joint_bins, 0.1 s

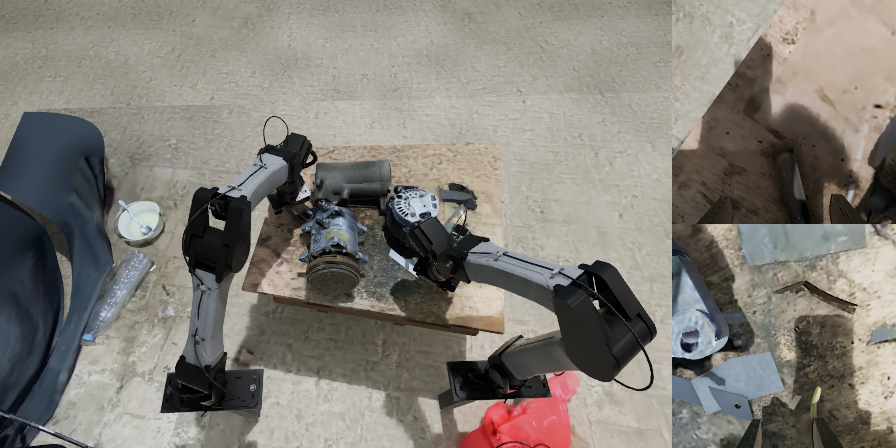R joints 33 83 41 -34 15 65, 246 -202 43, 33 -9 -94, -54 -84 -10, 30. L joints -22 131 106 -55 -9 -47, 458 157 42, 21 8 -97, 45 -89 3, 54. Camera -122 48 901, 51 -2 -86, -4 -100 0

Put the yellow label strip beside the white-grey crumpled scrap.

129 128 128 128 128 129 83 128 128 128 128 128 128 150
